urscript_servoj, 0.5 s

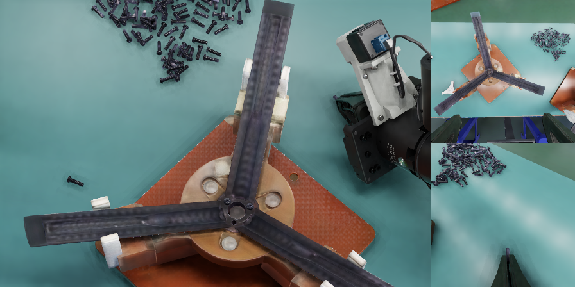R joints 23 112 41 34 -16 -11, 391 -94 13, 60 55 -58, 68 -74 -1, 5. L joints 13 77 99 -85 7 10, 272 351 316, 48 -2 -88, 0 -100 2, 92. Camera -95 -25 836, 45 6 -89, 16 -99 1
servoj([0.4026, 1.9601, 0.7208, 0.5864, -0.2791, -0.1999]) # right
rq_move(242) # right
servoj([0.2209, 1.3394, 1.7327, -1.4797, 0.1216, 0.1806]) # left
rq_move(0) # left

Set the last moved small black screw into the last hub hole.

servoj([0.4238, 1.6781, 0.8411, 0.1423, -0.2590, -0.2673]) # right
rq_move(255) # right
